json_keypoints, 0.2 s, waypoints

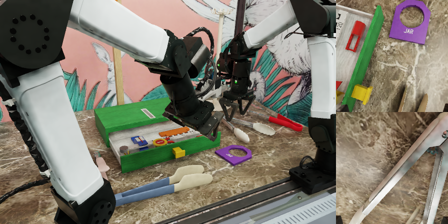R 324 -263 62, -2 3 -100, 37 -93 -3, 93. L 160 -5 131, 24 -49 -84, -93 -37 -5, 93. Camera -320 291 410, 84 -37 -38, -40 -91 0
{"right": {"points": [326.3, -266.1, 181.7, 303.5, -210.4, 63.6, 345.0, -315.1, 59.9]}, "left": {"points": [131.7, 52.8, 232.3, 107.7, -26.1, 128.4, 212.5, 15.2, 134.2]}}

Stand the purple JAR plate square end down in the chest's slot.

{"right": {"points": [293.0, -251.7, 189.9, 258.9, -199.4, 72.8, 334.5, -283.2, 67.9]}, "left": {"points": [127.7, 106.9, 242.1, 119.0, 24.4, 138.6, 215.1, 83.3, 145.2]}}
